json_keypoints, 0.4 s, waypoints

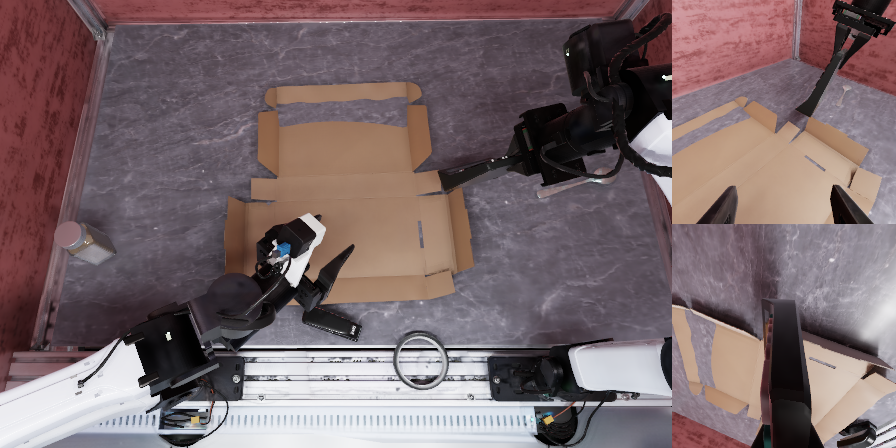R 311 -220 192, 18 25 -95, -93 -27 -24, 15. L 188 56 211, 70 -67 -24, -69 -72 1, 60. Camera 19 38 786, 31 1 -95, 0 -100 -2
{"right": {"points": [290.2, -250.3, 306.7, 327.9, -215.6, 196.8, 295.1, -225.2, 188.2]}, "left": {"points": [104.7, 136.5, 240.0, 160.6, 26.6, 211.4, 216.2, 84.5, 210.3]}}

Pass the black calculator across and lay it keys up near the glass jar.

{"right": {"points": [298.1, -197.9, 314.7, 328.5, -148.9, 209.0, 310.7, -155.5, 202.7]}, "left": {"points": [114.1, 153.2, 269.8, 160.5, 43.0, 228.4, 221.7, 93.5, 240.1]}}
